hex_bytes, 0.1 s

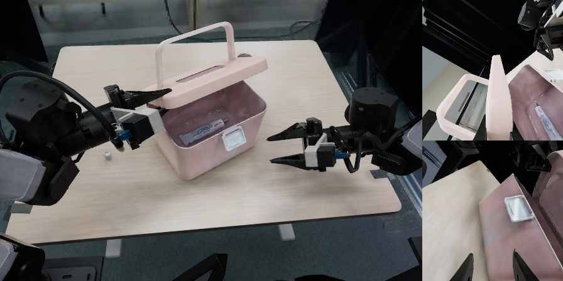R 150 484 357, -98 22 -4, -19 -74 65, 41. L -61 361 369, 87 -4 50, 30 83 -46, 18. Camera 566, 3 79 61, 100 -4 0

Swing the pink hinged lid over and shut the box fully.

8008008008008008008C08028238037FC806848DEC
